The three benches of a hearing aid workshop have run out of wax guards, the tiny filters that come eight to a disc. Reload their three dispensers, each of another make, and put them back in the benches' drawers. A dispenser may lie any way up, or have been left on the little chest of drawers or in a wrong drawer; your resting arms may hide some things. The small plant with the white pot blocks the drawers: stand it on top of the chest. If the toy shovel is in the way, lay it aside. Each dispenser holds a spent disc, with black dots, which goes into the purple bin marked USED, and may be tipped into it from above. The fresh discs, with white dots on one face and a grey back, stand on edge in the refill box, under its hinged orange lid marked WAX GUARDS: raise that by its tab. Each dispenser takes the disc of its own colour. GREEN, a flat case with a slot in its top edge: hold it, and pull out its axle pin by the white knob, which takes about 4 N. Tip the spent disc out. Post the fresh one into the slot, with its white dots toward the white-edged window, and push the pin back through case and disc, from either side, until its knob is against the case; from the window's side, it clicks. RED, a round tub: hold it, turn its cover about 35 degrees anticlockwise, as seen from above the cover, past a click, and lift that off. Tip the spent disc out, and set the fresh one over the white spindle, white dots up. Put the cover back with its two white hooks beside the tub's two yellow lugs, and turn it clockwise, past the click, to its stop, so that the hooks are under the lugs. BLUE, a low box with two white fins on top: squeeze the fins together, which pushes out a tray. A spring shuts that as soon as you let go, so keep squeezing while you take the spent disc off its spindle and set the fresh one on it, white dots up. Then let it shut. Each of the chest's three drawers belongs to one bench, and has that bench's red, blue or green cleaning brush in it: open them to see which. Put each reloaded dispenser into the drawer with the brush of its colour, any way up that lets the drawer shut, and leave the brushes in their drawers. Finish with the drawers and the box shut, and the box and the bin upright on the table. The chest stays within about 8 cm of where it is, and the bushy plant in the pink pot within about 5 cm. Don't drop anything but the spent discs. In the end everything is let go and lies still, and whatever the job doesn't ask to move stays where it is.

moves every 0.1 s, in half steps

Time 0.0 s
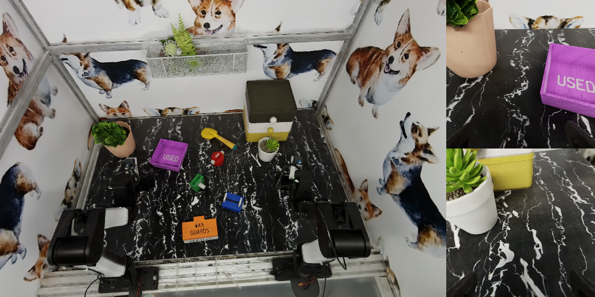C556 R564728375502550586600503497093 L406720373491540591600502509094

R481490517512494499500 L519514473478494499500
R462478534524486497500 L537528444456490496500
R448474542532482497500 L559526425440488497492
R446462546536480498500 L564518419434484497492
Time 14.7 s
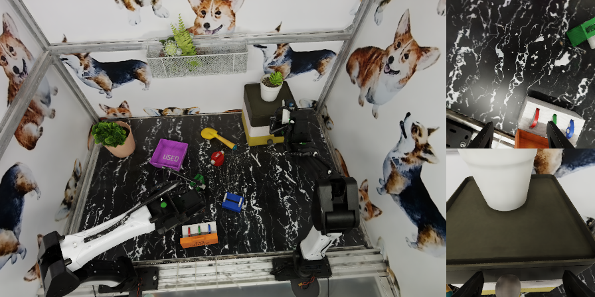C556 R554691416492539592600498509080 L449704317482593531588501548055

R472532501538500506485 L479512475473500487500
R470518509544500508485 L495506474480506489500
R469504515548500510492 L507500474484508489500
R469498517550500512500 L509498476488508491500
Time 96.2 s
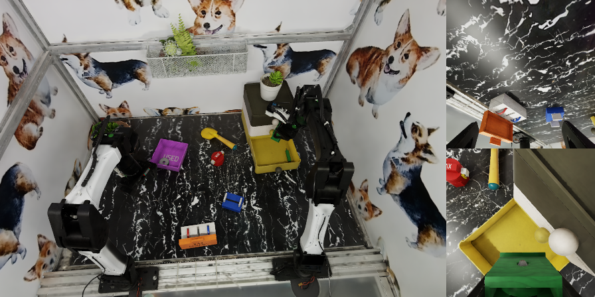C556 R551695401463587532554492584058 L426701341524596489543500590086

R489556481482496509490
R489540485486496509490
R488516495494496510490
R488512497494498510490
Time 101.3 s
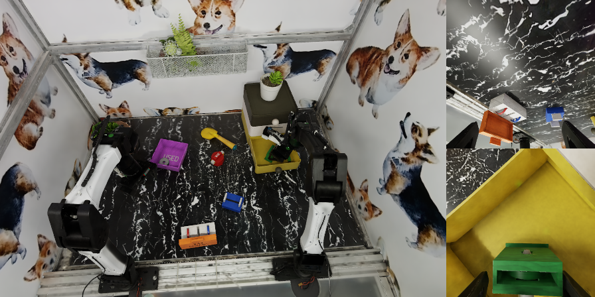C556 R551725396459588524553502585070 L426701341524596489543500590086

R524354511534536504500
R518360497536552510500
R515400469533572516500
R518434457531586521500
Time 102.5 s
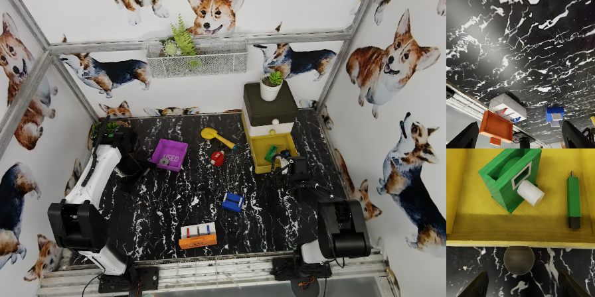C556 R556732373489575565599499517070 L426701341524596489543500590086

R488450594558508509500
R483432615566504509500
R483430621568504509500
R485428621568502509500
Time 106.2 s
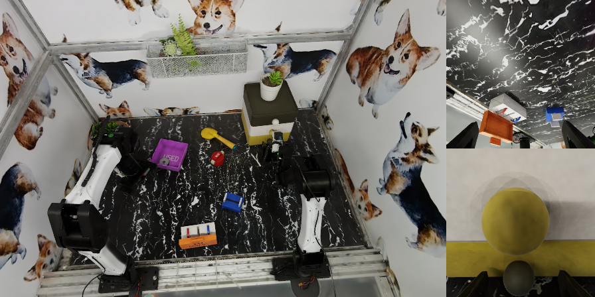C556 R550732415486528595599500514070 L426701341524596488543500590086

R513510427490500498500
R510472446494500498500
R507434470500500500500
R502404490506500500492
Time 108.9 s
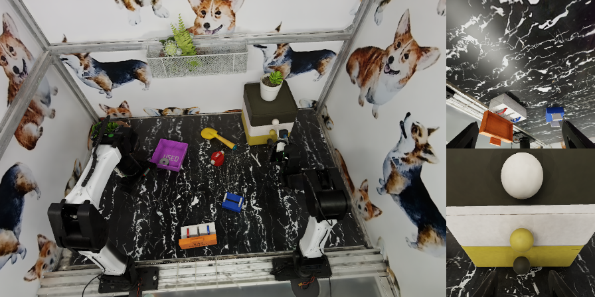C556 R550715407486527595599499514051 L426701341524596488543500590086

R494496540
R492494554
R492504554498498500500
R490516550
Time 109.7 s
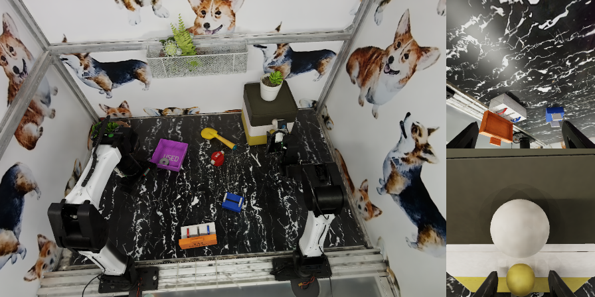C556 R549711416486526596599500515051 L426701341524596488543500590086

R496516510498500498471
R496516510498500498471
R498512508498500498484
R502512506498502498493
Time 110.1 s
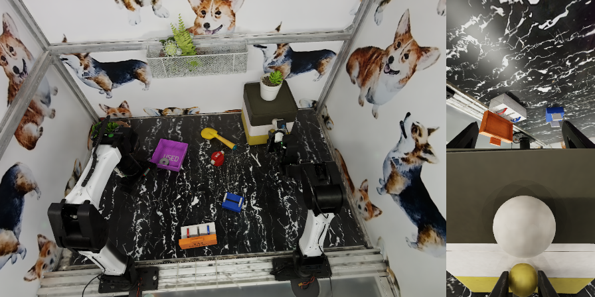C556 R549712417485526595599500516029 L426701341524596488543500590086

R502512504498502498493
R502510502498502500493
R502510500
R504510498
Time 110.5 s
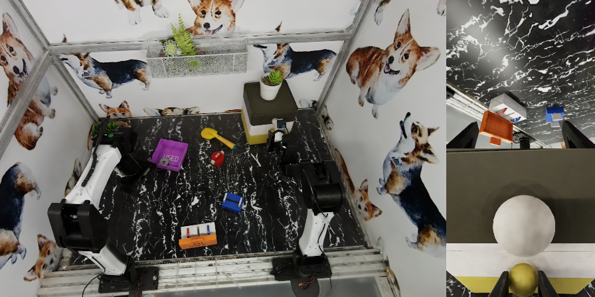C556 R549712417485525596599500516029 L426701341524596488543500590086

R504510498
R504510498
R502510498
R502510498
R504510498
R504510498
R504510498
R502510498
R504510498
R504510498
R504510498
R507502470
R513496443494500498490
R516510415484500495490
R515522397474500495490
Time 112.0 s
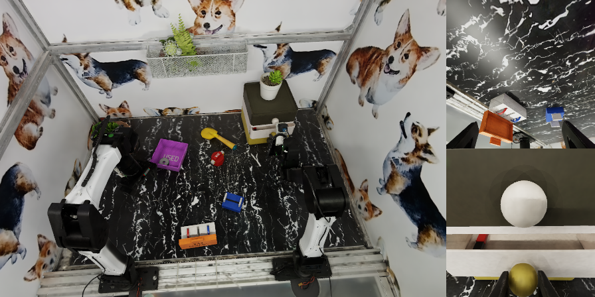C556 R550712411485527595599500515029 L426701341524596488543500590086

R513530396466498494490
R513538396460498494490
R513540394458498494490
R513542390456498494490
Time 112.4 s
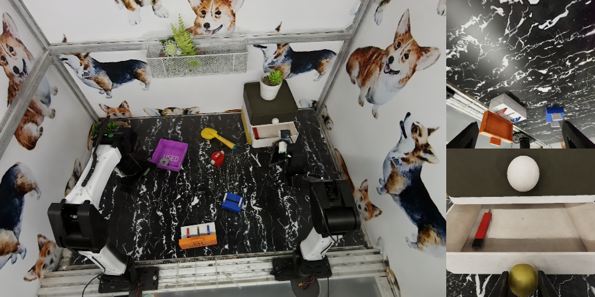C556 R551712399486538591599500515029 L426701341524596488543500590086

R513538392456496494490
R513532396458496494490
R512530402462496494490
R512526406468496497490
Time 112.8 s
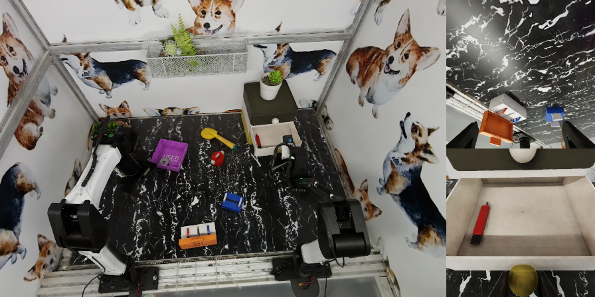C556 R553712389487549586599499515029 L426701341524596488543500590086

R512516420476498497490
R511508434482498497490
R508508452486498499490
R506508464490498500490
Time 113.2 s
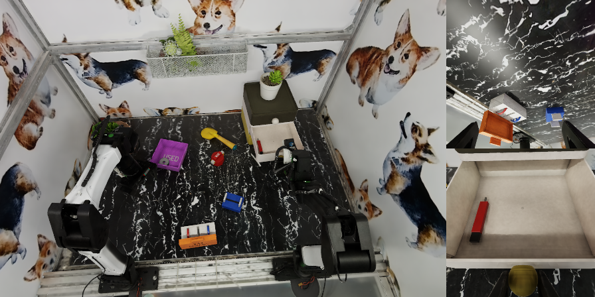C556 R554712381488556582599499515029 L426701341524596488543500590086

R505508472494498500490
R505508474
R505508474
R505508474
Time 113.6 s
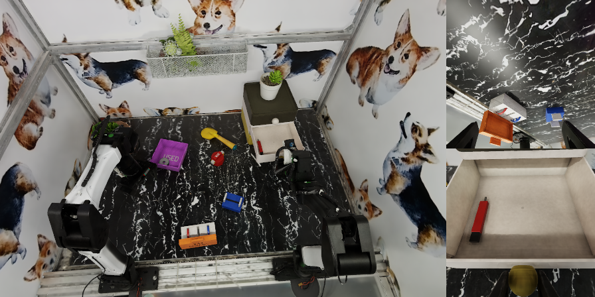C556 R554712380488556582599499515029 L426701341524596488543500590086

R503508478
R501506486
R500506494
R500508496
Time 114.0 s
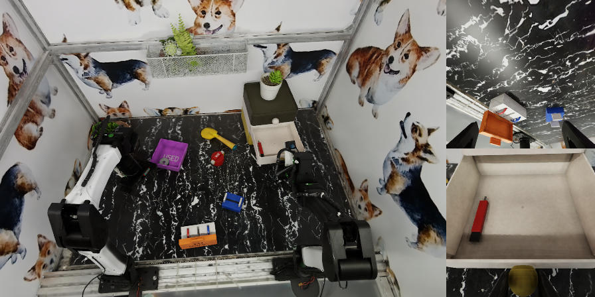C556 R555712378488557581599499515029 L426701341524596488543500590086

R500506496
R498506496
R498506498
R498506498
R498506498
R498506498
R498506498
R500506498
R500506498
R498506498
R498516490492500500522
R499526482486500499522
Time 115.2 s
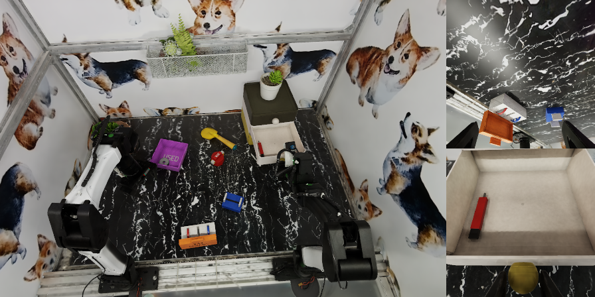C556 R555716376488561578599500516042 L426701341524596488543500590086

R501486482492500500516
R500412506512498501500
R499366518522504501500
R501342526526508501500
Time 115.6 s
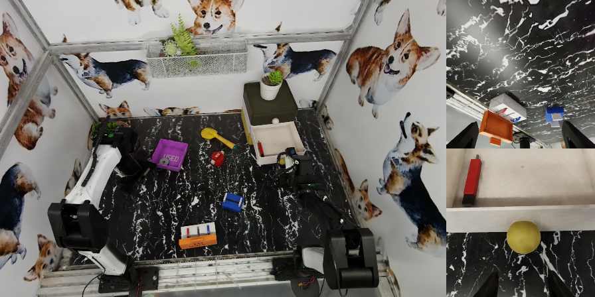C556 R556716369489570570599501515050 L426701341524596488543500590086

R487366513514518503500
R478402495500528506500
R446422488492536508507
R426422489490546510507
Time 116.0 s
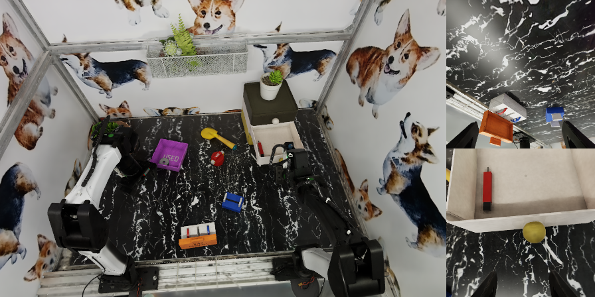C556 R550707365495577564600501506054 L426701341524596488543500590086

R406418508498550510510
R399428522504556508507
R394444535512554509500
R388452545518552509500
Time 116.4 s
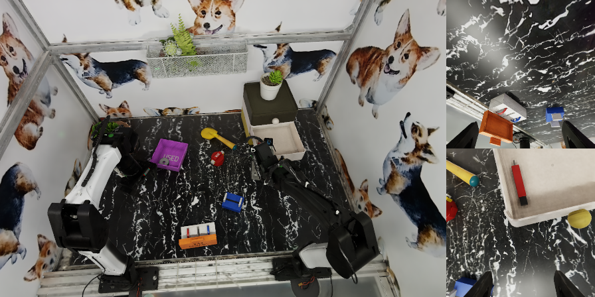C556 R531704364508583556600497491062 L426701341524596488543500590086

R383464557526546509507
R377474565530540509507
R375490568532534509500
R375500574532530509500
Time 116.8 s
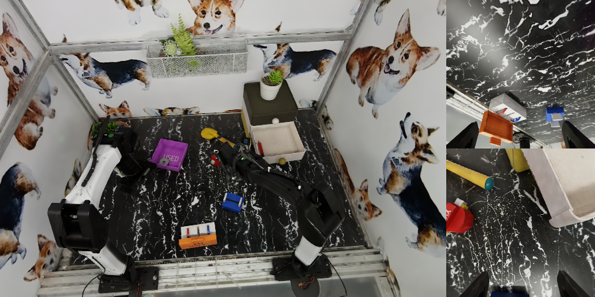C556 R513710369519582555597492478069 L426701341524596488543500590086

R378510581534526508500
R384516581534524508500
R386520583534520508506
R384520583534516508506
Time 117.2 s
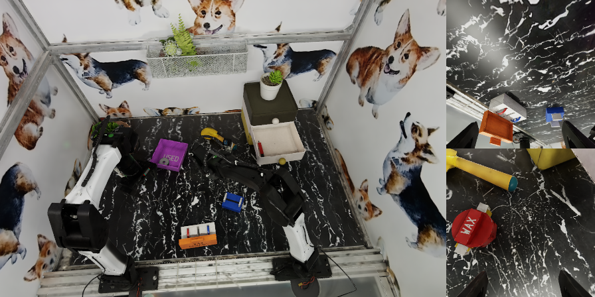C556 R497721377528578556595488470073 L426701341524596488543500590086

R395506575532512509500
R407496564530510511500
R438476547527508513500
R456462536525506515500
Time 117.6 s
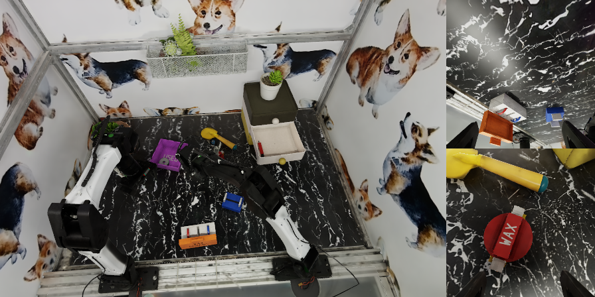C556 R488727383530575559594488467074 L426701341524596488543500590086

R469458527523504513500
R469458527521504515500
R469458527521504515500
R469458527521504515500
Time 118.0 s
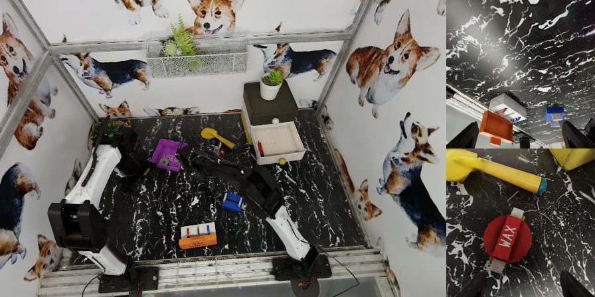C556 R487726384530574560593490466074 L426701341524596488543500590086

R469462525519502513500
R475472519516502511500
R485486511510500506500
R496496506
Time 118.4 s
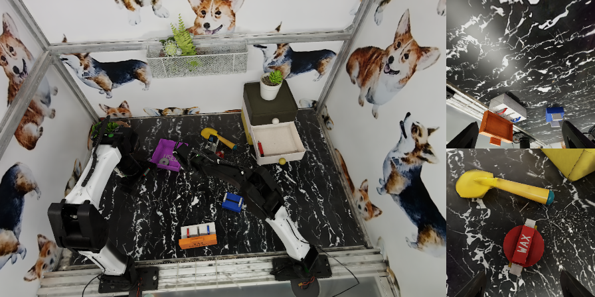C556 R484722387527571565594497465074 L426701341524596488543500590086

hold
hold
R504504496
R504504496
R504504496
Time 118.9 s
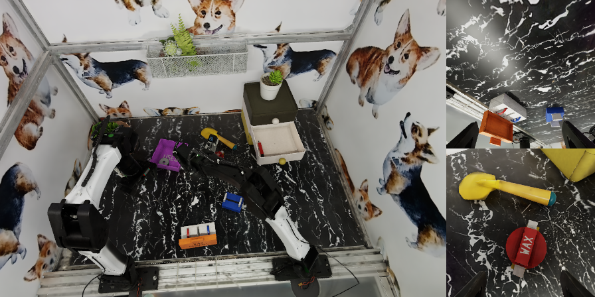C556 R483722387526570566593498465074 L426701341524596488543500590086

R504502496
R504502496
hold
hold
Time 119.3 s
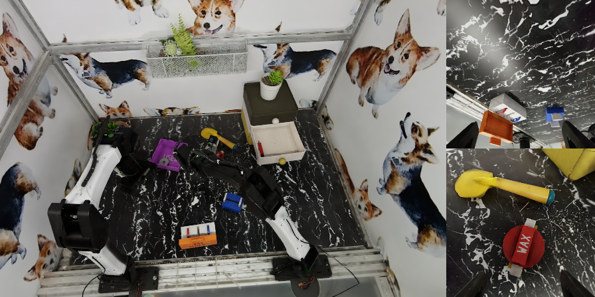C556 R484723387527571565593497465074 L426701341524596488543500590086

R498494500
R500494500
R495508518502496504500
R492520534504494506500
R500540544504494506500
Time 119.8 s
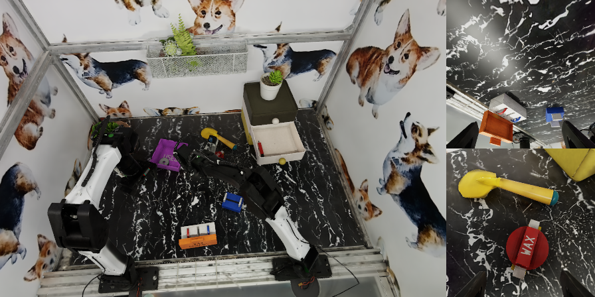C556 R483724388525570567594498466074 L426701341524596488543500590086

R508554548502494504500
R518568543498496502500
R520574535494498500500
R509566520494496500500
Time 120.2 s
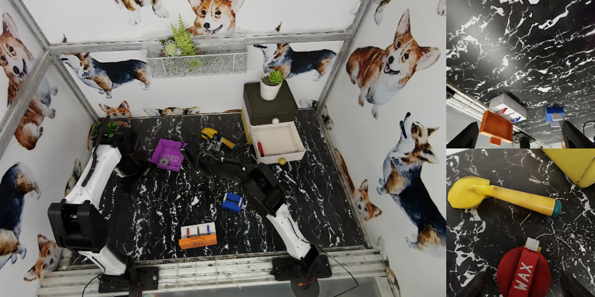C556 R487729394526569568594499466074 L426701341524596488543500590086

R500552510494496500500
R492538504494496500500
R492530504494496502500
R492530504494496502500
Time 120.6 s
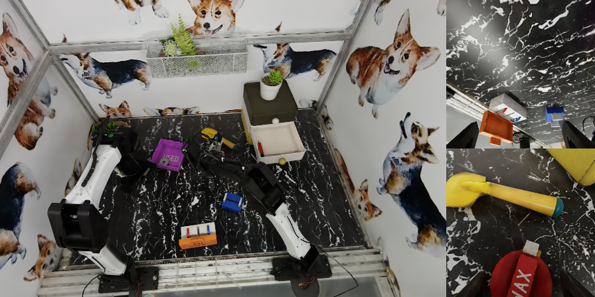C556 R488731395526569568594498466074 L426701341524596488543500590086

R492530504494496502500
R494526502496498500468
R496516502496498500468
R498502504500500502483
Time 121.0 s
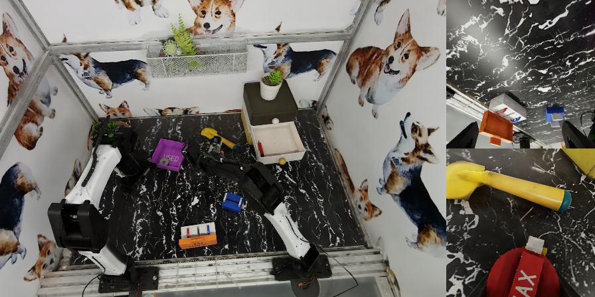C556 R487734395525570567595497468056 L426701341524596488543500590086

R498500504500500502487
R498500502500500502487
R498500502500500502487
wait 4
R498456498500498502490 L517490523530514503500
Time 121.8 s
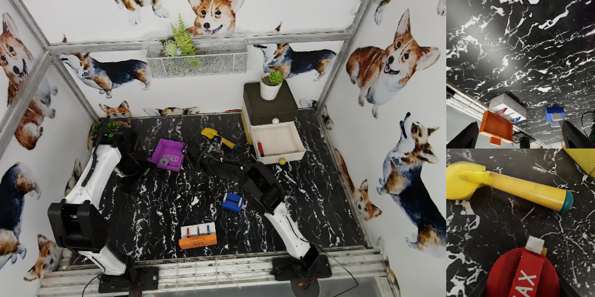C556 R487734395524571566595498468056 L426701341524597489543500590086

R496412498500494502490 L534480544558526505500
R494382492498484506490 L550470552578536507500
R495356486500478510490 L557456559590542508500
R503342468497464514490 L557452565594542508500
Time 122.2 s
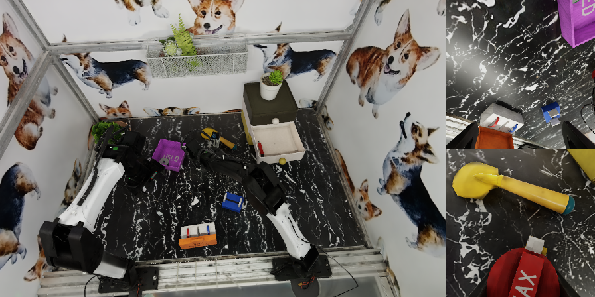C556 R485729394519574564596498474056 L433699344522597510556479580086

R510336456495454518490 L557454569594542508500
R515352441487446517490 L561446567596542508500
R511370434481440517490 L565432569602542507500
R505370430483434519490 L569420565606544505495
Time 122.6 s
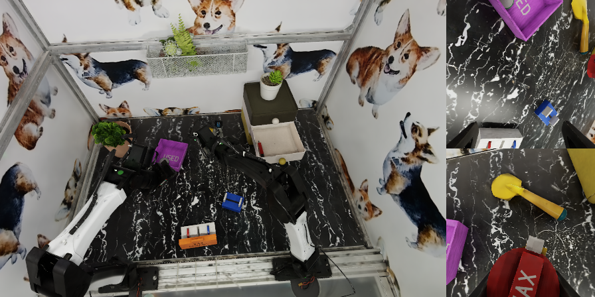C556 R486705388493579560600509499056 L444696348526586544574453547086

R503364424485428523490 L571410563608544503495
R505364422489430528490 L575404559608544501500
R505364424491432530490 L580398554610546499500
R503380430493438528490 L582402550608546499500
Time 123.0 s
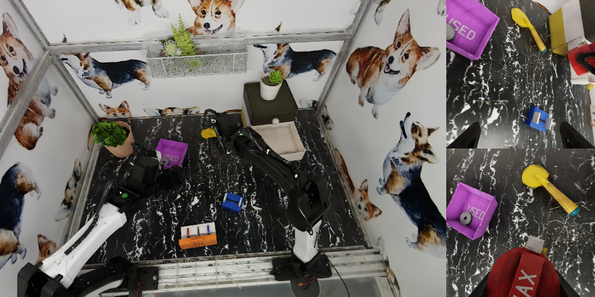C556 R488690380467582547594522526056 L454692353539563567582443506082

R501392434495442528490 L582404544608548499500
R503404438497448526490 L574402539606546499500
R505408440499454524490 L569396531604544497500
R504408454505464522490 L565388523602542495500
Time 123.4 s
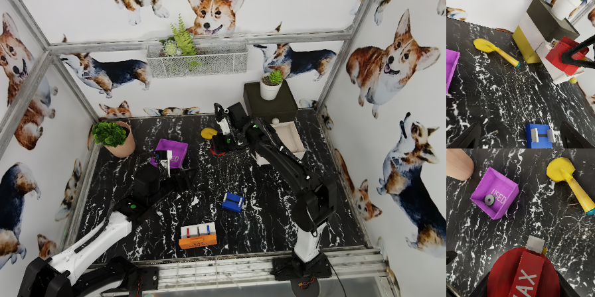C556 R489683375453581534585532542056 L462689357551540576581449472082

R504406464509472522490 L563384513598540492500
R501418470509480518490 L560386507592538492500
R501432474509486514490 L556386500588536492500
R499442474510490510490 L548396498580532494494
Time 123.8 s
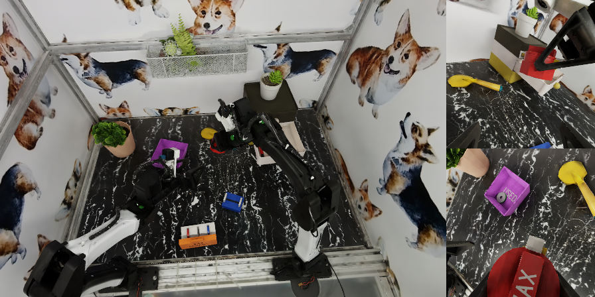C556 R490677373445578529579537549056 L471681360566512574573465441081

R501448476510492510490 L542408496574530495494
R501448480510494508490 L540430506562524497500
R501448482510496510490 L537448516550518498500
R503452484510496508490 L541448522540512496500
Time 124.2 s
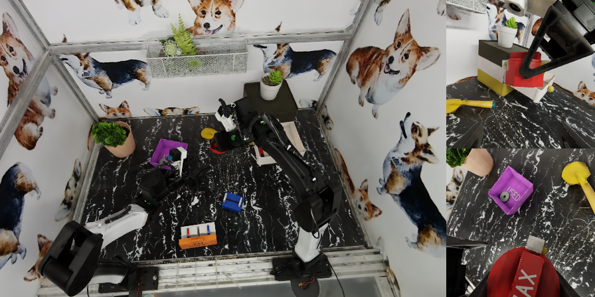C556 R490674372443577529577538551056 L477681362574502568566478429077

R501464488508498506490 L547432524534510494500
R500482496 L535420514533508489500
L524428503529506489500
R498510504 L512442495524506491500
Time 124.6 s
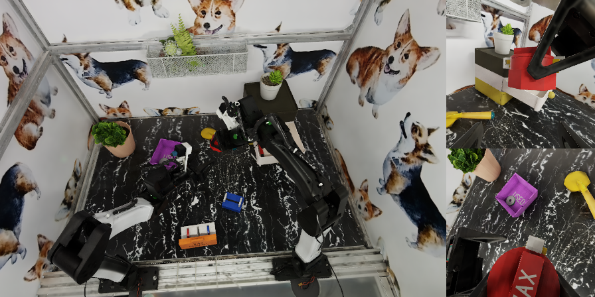C556 R490669370440574531575538553056 L481678366575498566565482426077

R498512504 L510450494520504493500
R498512504 L510452494520504493500
R498510504 L508454494520504493500
R498510504 L508456496518504493500
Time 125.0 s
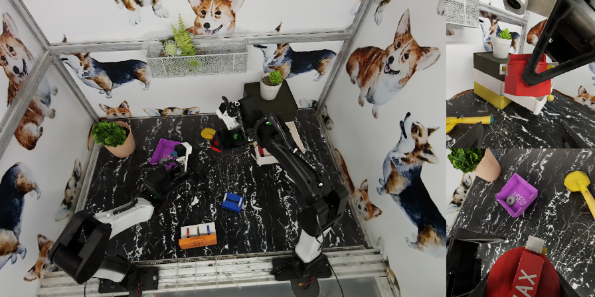C556 R490669370440574531575538553056 L482675365575494565564484425077

R498510504 L504466498514502495500
R498510504 L504480498508502496500
R500510504 L502492498
R500508502
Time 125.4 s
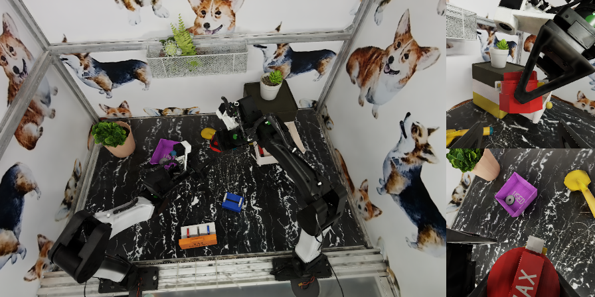C556 R490670370441575530575539553056 L482671365576488564563487423077

L500504500
L500504500
L500504502
L500504502
L500504502
L498504500
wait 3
L508508510494498504500
L517514521492496508500
L529510529492494506500
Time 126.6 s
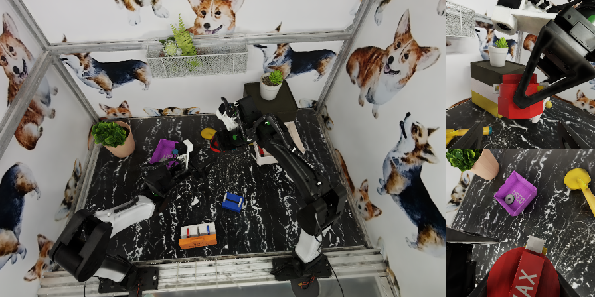C556 R490671370441575530576539553056 L483671366576490564562486423077

L535510532494496506500
L533510533496494504500
L530506535498494504500
L529500533
